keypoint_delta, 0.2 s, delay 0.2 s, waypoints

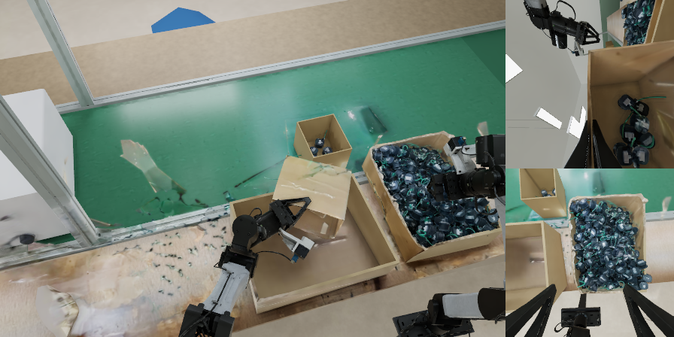R 509 891 543, -8 88 47, 98 0 18, 95. L 135 883 489, 86 -15 49, 4 97 23, 6. Camera 1205, 0 83 56, 100 0 0

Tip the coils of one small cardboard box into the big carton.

R500500500495500499504500501 L514510493499466493501482484
